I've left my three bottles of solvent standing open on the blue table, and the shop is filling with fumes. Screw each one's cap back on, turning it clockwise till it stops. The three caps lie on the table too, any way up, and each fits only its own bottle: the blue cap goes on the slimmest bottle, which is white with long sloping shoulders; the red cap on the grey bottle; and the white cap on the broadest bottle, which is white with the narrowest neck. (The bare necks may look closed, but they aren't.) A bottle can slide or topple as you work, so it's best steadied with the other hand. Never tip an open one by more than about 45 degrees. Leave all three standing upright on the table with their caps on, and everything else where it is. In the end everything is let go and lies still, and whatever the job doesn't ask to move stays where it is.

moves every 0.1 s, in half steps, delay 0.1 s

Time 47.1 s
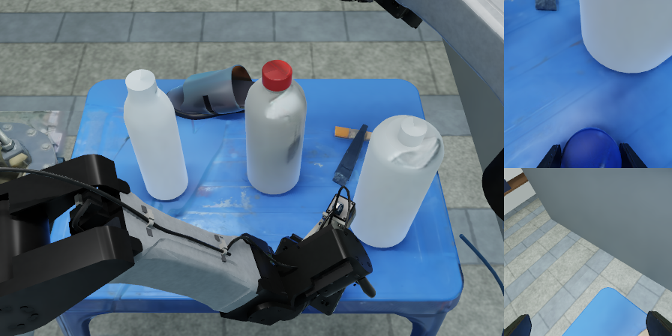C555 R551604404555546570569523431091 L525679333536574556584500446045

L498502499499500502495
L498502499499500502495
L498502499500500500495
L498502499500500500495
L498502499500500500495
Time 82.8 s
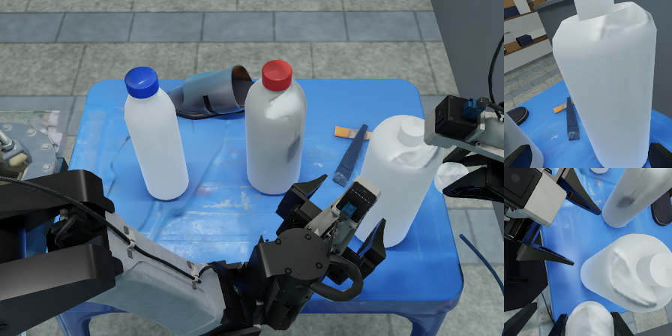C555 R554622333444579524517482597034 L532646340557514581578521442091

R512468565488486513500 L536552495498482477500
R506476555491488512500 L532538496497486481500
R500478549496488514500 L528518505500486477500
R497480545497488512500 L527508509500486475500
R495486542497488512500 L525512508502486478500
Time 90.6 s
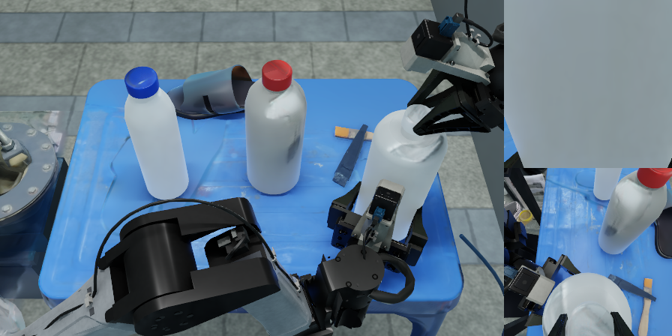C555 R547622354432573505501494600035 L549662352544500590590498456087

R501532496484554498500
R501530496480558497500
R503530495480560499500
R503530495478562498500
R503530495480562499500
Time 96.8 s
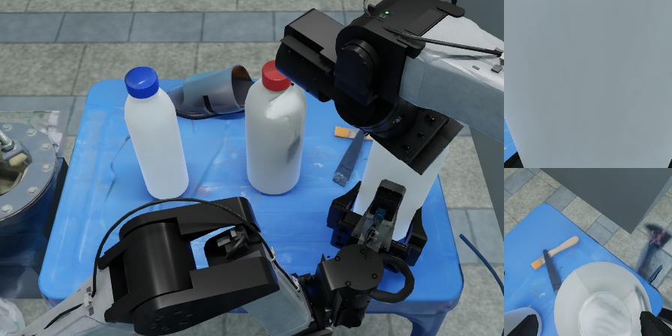C555 R548625355544575550569507428081 L549662352545501589589500455087

R516502496491442485500
R514506495490440483500
R510512492486456484500
R504516491485472486500
R500520494486484490500
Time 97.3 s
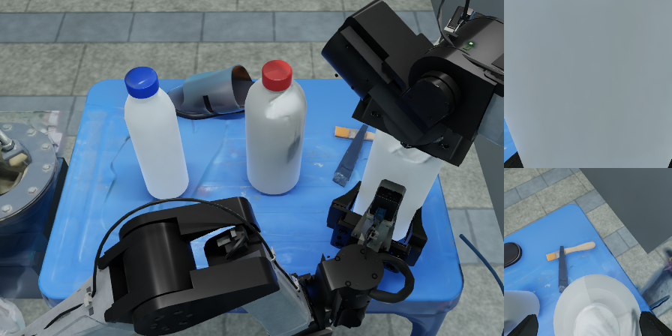C555 R550621355530572563587506452081 L549662352545501589589500455087

R500520494489490495500
R499518496490494497500
R501518496492496500500
R501514496494498500500
R499510498
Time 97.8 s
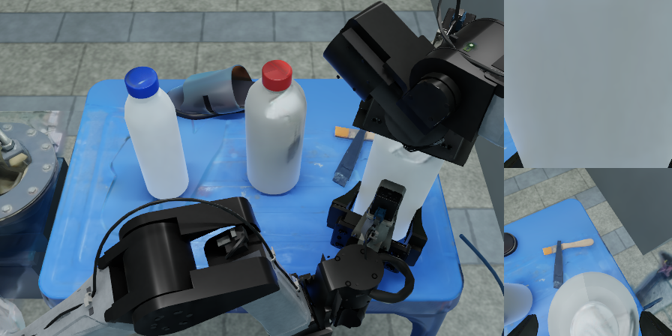C555 R550623355529574561590501456081 L549662352545501589589500455087

R499504498
hold
hold
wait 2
R500500500500500500495
R500500500500500500495
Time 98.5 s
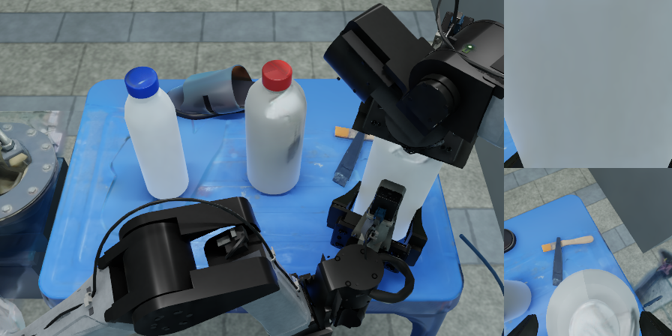C555 R550624355528575560590501456080 L549662352545501589589500455087

R500500500500500500490
R500500500500500500490
R500500500500500500490
R500500500500500500490
R500500500500500500490
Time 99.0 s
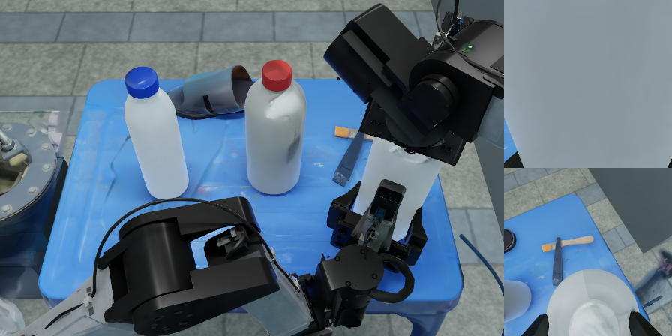C555 R550624355528575560590501456062 L549662352545501589589500455087

R500500500500500500490
R500500500500500500490
R500500500500500500490
R500500500500500500490
R500500500500500500490
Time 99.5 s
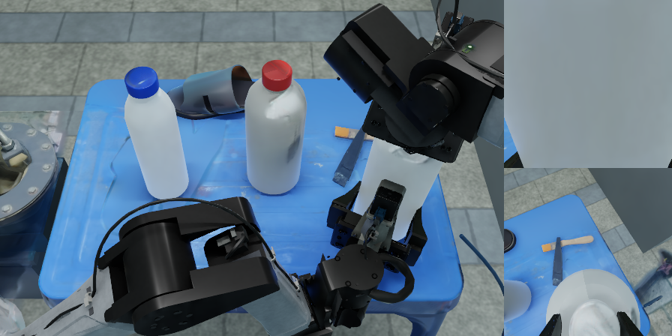C555 R550624355528575560590501456042 L549662352545501589589500455087

R500500500500500500490
R500500500500500500490
R500500500500500500490
R500500500500500500495
R500500500500500500495
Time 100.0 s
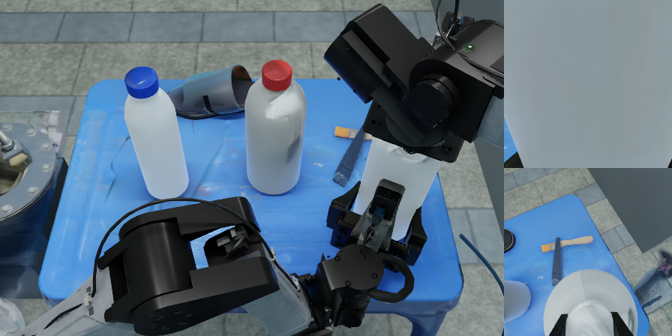C555 R550624355529575560590501456033 L549662352544501590590499456087

R500506500500512500495
R500512500500524500505
R500516500500532500500
R499516502502542501500
R499516502501550502500
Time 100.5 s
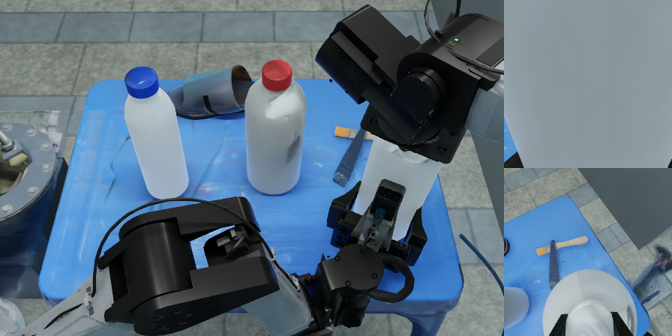C555 R551624354534574557585500448033 L549662352545501589589500455087

R499516502501556502500
R500516500501558504500
R498516501503544505500
R496516501503528505500
R496516501501516504500
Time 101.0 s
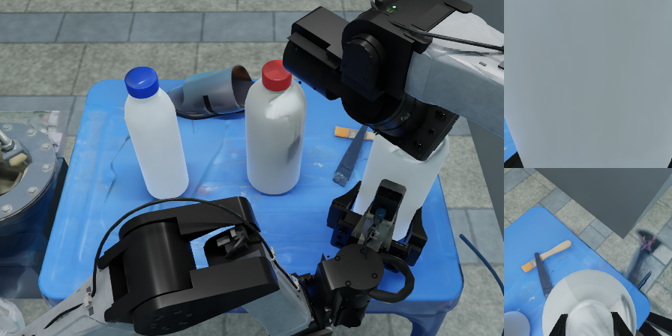C555 R551624354549574546568501426033 L549662352545501589589500455087

R496516501498510501500
R496516501498506501500
R496516501496506499500
R496516499496504499500
R496516501
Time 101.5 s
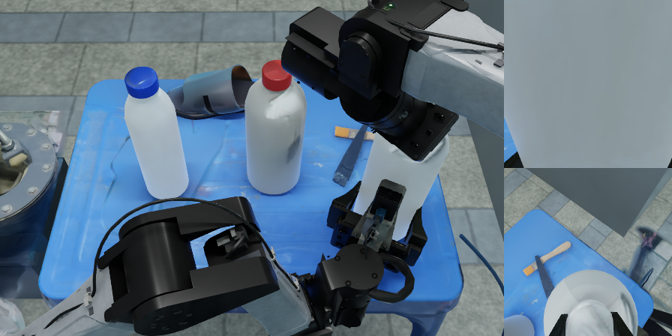C555 R551624354550574545565502424033 L549662352545501589589501455087

R496516499
R498516499
R498516499
R498516499
R498516499
R498510499
R496502499
R496502499496504501540
R496504501498502501540
R498496501499502502528
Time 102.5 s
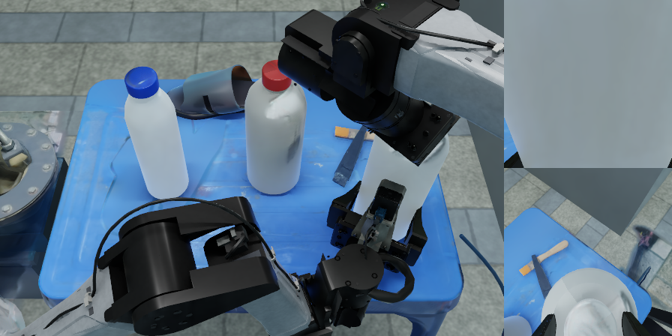C555 R551625354551575542564500423063 L549662352545501589589500455087

R499488502504500501509
R501486504
R501486504
R501486504
R501486504
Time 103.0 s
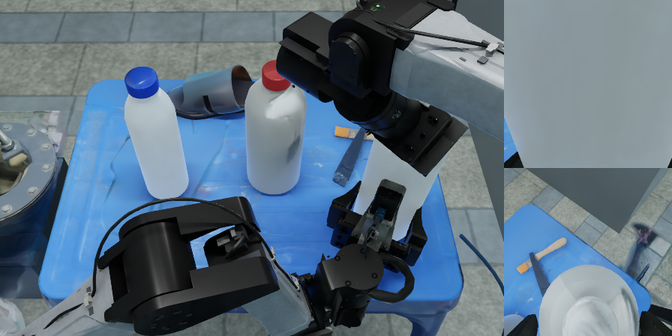C555 R550626354551575541563500422081 L549662352545501589589500455087

R501488504504484501500
R501490504504468499500
R506492500501454496500
R512492495498446491500
R512496495495444488500
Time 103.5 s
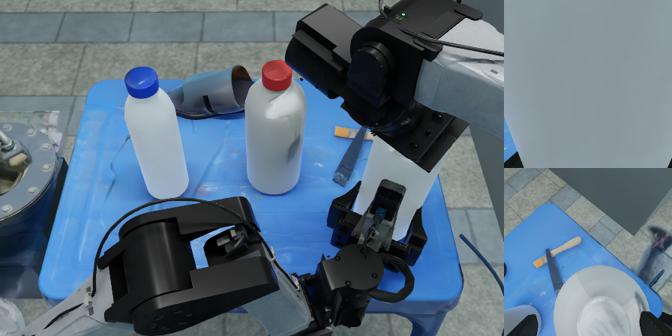C555 R549624355541575552573507432081 L549662352545501589589500455087

R512500493491442485500
R508506492491440485500
R505510489491438487500
R503510488489438487500
R501512488489438487500
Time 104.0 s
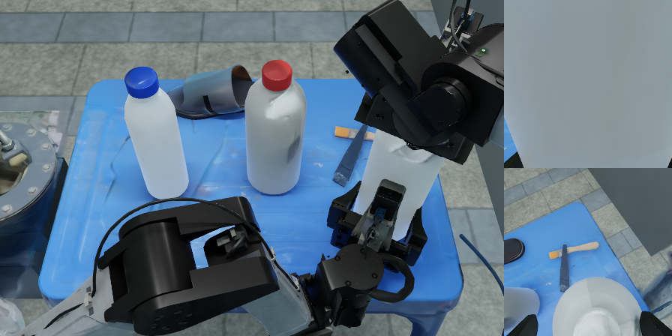C555 R550622357524572565591507458081 L549662352545501589589500455087

R497514489490452489500
R493518488490466491500
R492518490491480494500
R494516492495488497500
R496514493496492499500
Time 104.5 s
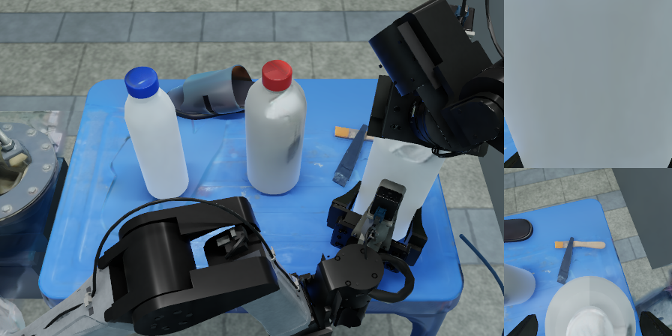C555 R551622356514573566598502478081 L549662352545501589589500455087

R498514493496492499500
R497508495498494499500
hold
hold
hold
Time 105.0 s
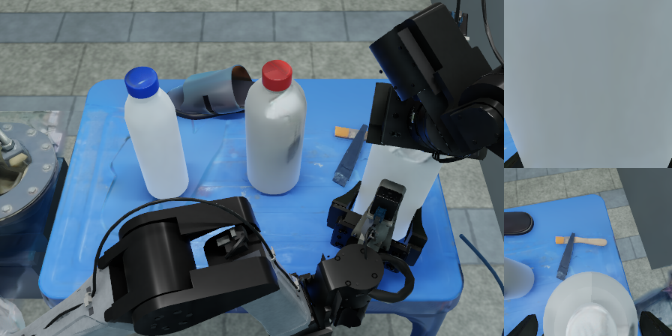C555 R550624355512574566598500481081 L549662352545501589589500455087

hold
hold
R500500500499500502495
R500500500500502500495
R500500500500502500495
R500500500500500500495
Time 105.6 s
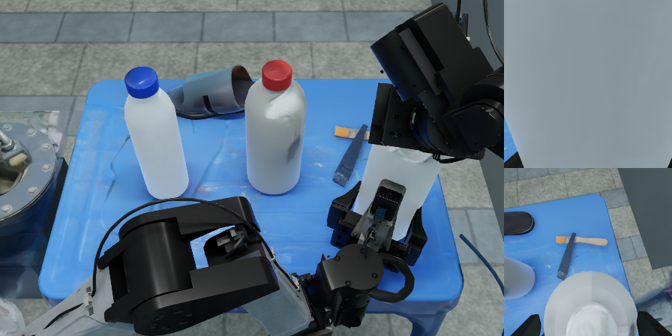C555 R550624355512574566598501482076 L549662352545501589589500455087

R502500501500500500495
R502500501500500500495
R500500500500500500495
R500500500500500500495
R500500500500500500495
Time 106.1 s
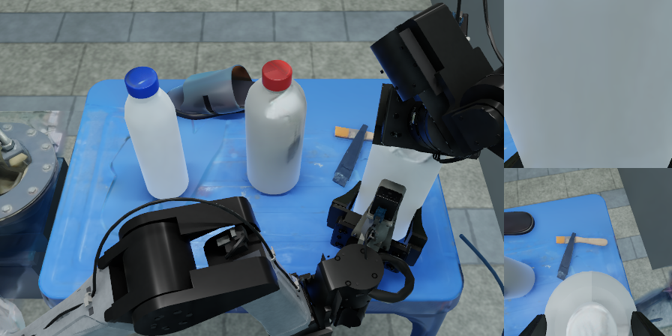C555 R550624355512574566598501482067 L549662352545501589589500455087

R500500500500500500495
R500500500500500500495
R500500500500500500495
R500500500500500500495
R500500500500500500495
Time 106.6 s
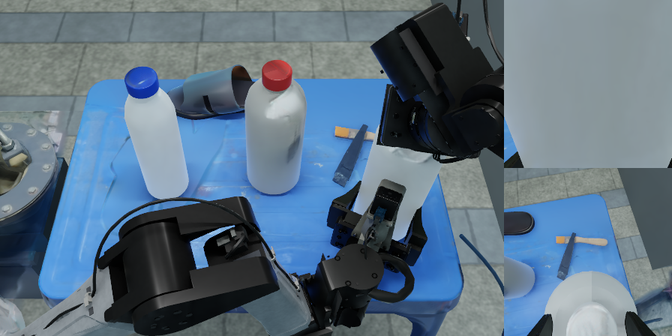C555 R550624355512574566598501482057 L549662352545501589589500455087

R500500500500500500495
R500500500500500500495
R500500500500500500495
R500500500500500500495
R500500500500500500495
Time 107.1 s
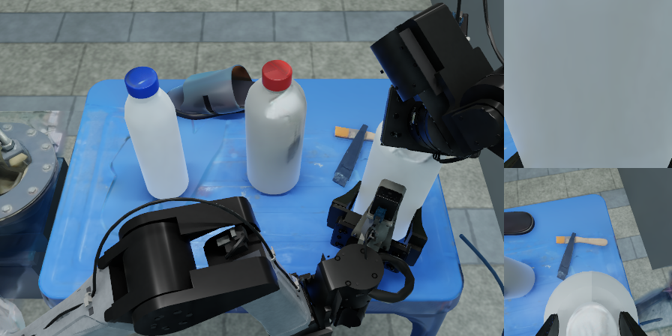C555 R550624355512574566598501482048 L549662352545501589589500455087

R500500500500500500495
R500500500500500500495
R502500501500500500495
R500500500500500500495
R500500500500500500495
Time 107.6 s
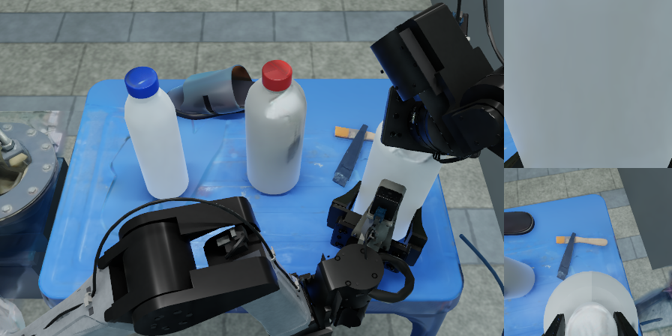C555 R550624355512574566598501482039 L549662352545501589589500455087

R500500500500500500495
R500500500500500500495
R500500500500500500495
R500500500500500500495
R500500500500500500495
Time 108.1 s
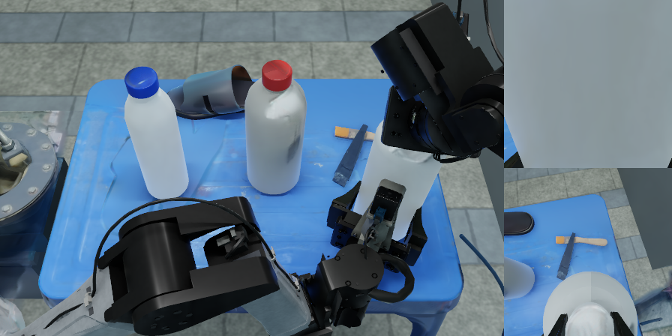C555 R550624355512574566598501482034 L549662352545501589589500455087

R500506500500512500508
R502512499500524500500
R504516501500532500500
R504516501498542499500
R504516501498550499500
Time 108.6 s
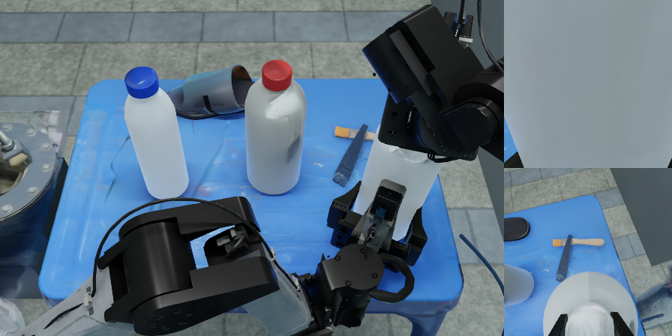C555 R550624355517574565596502473034 L549662352545501589589501455087

R504516501498556501500
R504516501499560502500
R504516501501560502500
R504516501503560503500
R502516501503560503500
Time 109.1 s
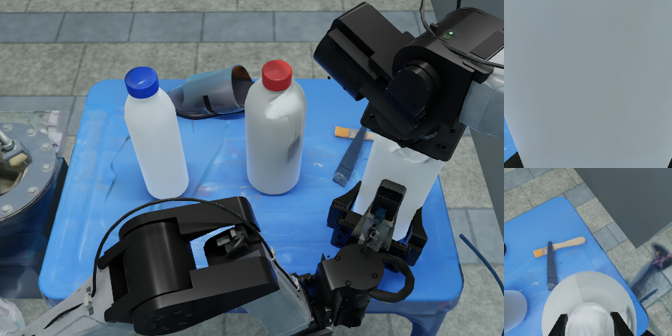C555 R551624355537575555583500445034 L549662352545501589589501455087

R502516499503560503500
R500516500503546503500
R498516501505530503500
R499516502503518503500
R498516501500512500500
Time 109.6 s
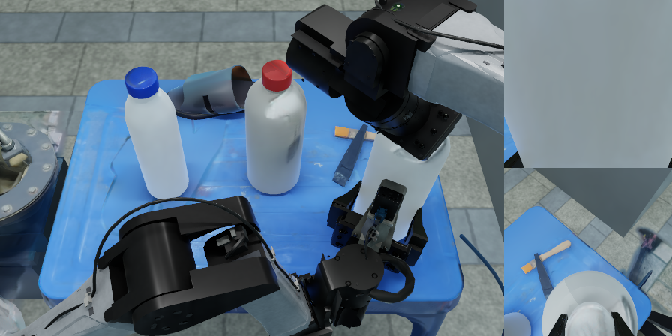C555 R552624354549575545567501426034 L549662352545501589589501455087

R498514501500510500500
R498514501498508499500
R498514501498506499500
R498514499
R498514499
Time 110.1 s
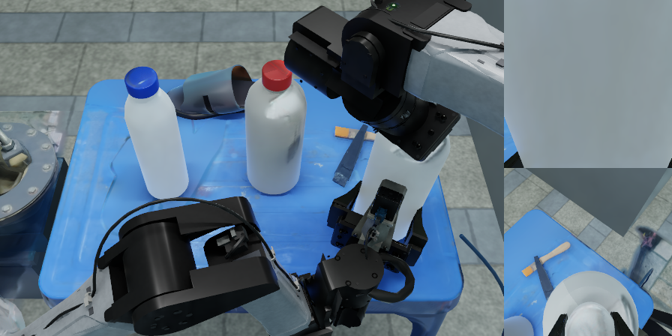C555 R552624354550574545565502424034 L549662352545501589589501455087

R498514499
R498514499
R498514499
R498514499
R498508499
R498502499
R498502499496502499525 L500500500501500498514
R498502499496502499525 L500500500500500500506
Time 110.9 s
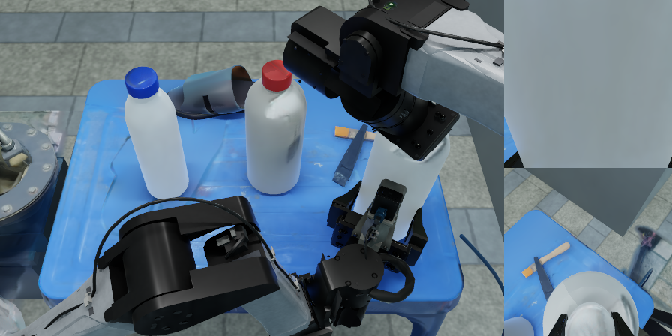C555 R552625354551574544564502423040 L549662352545501589589500455087

R498498501498500499513 L500502500502500501505
R499492504 L498510499500500506500
R499490504 L496514499500500508500
R499490504 L498514499500500508500
R487490495 L487514478500500508500
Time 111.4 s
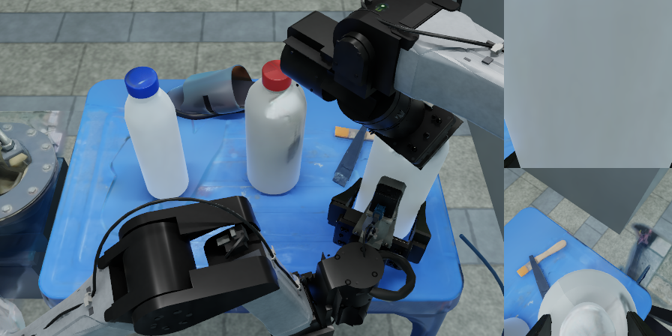C555 R551626354551575541562500422059 L550660352545499589589497455091

R477492484 L476514457500500506500
R467496477 L467516438500500508500
R459500475 L465512429500502506500
R469500484 L474506450
R468496479502494507500 L473504460
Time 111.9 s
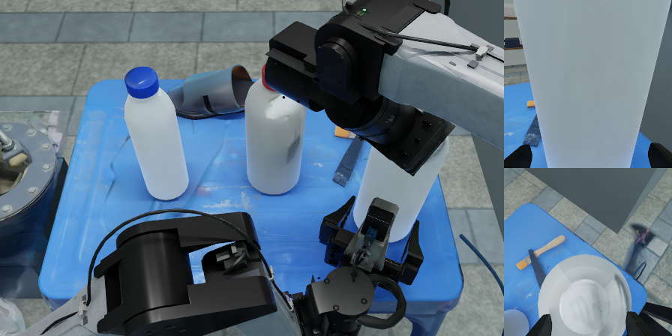C555 R548625350552575541563499422059 L546662344545499589589498455091

R467492475500490508500 L474506464
R464492470500486508500 L475506460
R470488472500486508500 L479508463
R478486474500488508500 L479508470
R483484477502490509500 L480508474
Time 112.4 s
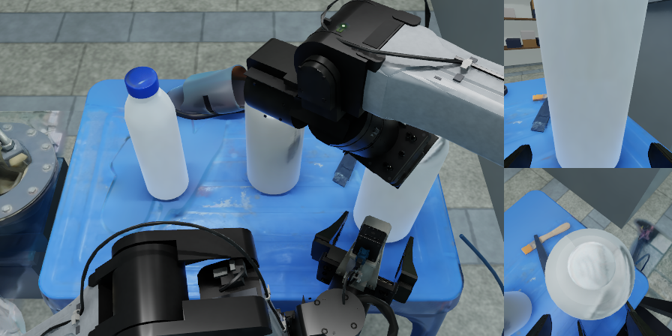C555 R542626347548576543567499426059 L543661338545499589589498455091

R485482478502490507500 L481506477
R485484478502490507500 L483506477
R485484478500490506500 L483506477
R489484480502490507500 L485506478
R491484485502492507500 L488506482
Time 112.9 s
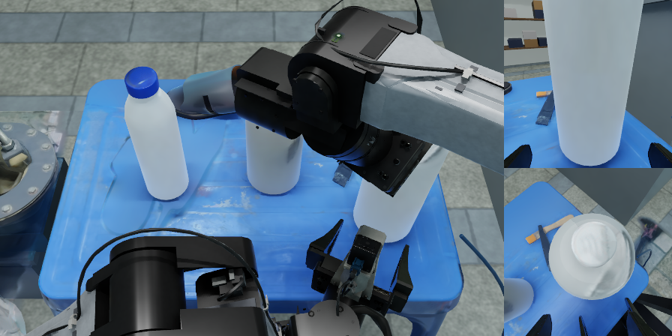C555 R539625344545577545571500429059 L541661335545499590589498455091

R495484488502494507500 L489506487
R496488491503496505500 L490504489
R496488491503496505500 L490506489
R498486491503496505500 L492506490
R498488491503496505500 L492506490
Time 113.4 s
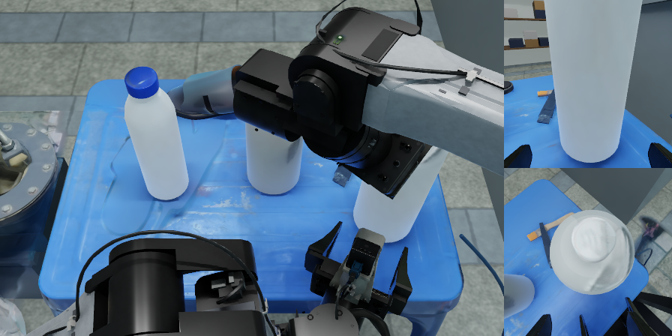C555 R539625343544578545572500430059 L540661334544499590590498456091

R500488494 L494504492
R499494496 L497502495
hold
hold
hold
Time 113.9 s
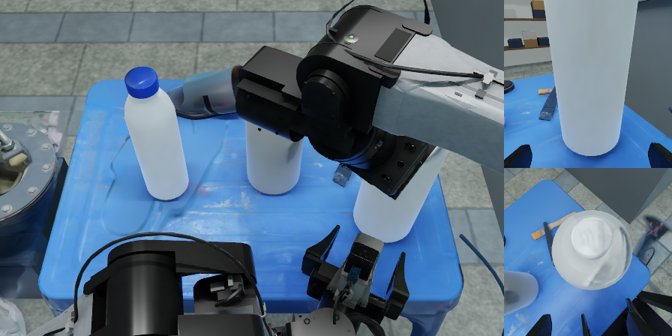C555 R538623342541578547572503431059 L540662333545500589589500455091

hold
hold
hold
hold
hold
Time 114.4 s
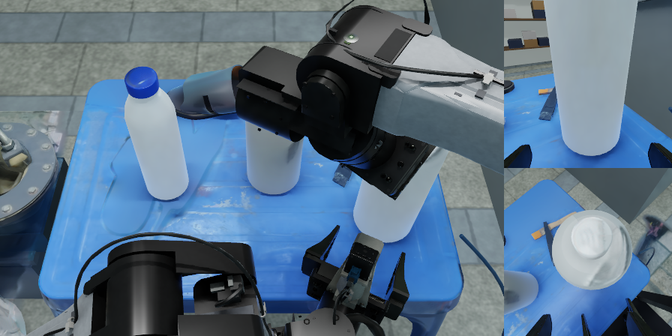C555 R538623342541578547572503431059 L539662333545500589589500455091

hold
hold
hold
hold
hold
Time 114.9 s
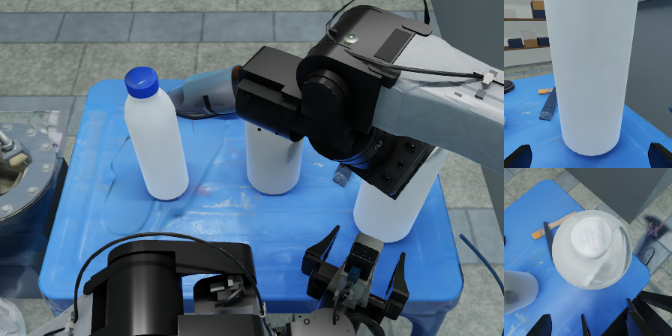C555 R538623342541578547572503431059 L539662333545500589589500455091

done
